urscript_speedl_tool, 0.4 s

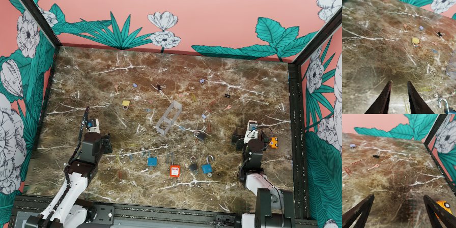R 332 1165 289, 19 52 83, 98 -11 -16, 97. L -271 1143 263, 6 74 67, 98 -17 10, 32. Camera 1226, 0 95 30, 100 0 0

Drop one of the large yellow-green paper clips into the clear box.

speedl(in_tool([0.000, 0.000, 0.000, 0.00, 0.00, 0.00]), a=5) # right
rq_move(0) # right
speedl(in_tool([-0.085, 0.050, -0.036, 0.14, -0.70, -0.26]), a=5) # left
rq_move(171) # left
